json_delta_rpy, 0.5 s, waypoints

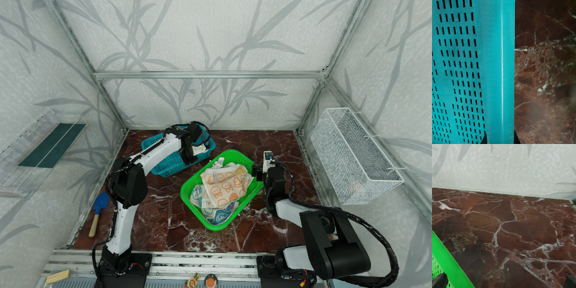R 391 -274 138, 96 -4 -29, -1 -99 11, 92. L 434 95 93, 24 4 -97, -84 -49 -23, 12. Camera -68 -66 820, 64 3 -77, 2 -100 -2

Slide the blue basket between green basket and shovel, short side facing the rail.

{"right": {"position": {"x": 0.0, "y": 0.0, "z": 0.1}}, "left": {"position": {"x": -52.5, "y": 23.2, "z": 27.8}, "rotation": {"roll": 0.2, "pitch": -1.4, "yaw": 28.9}, "grip": 0.00}}
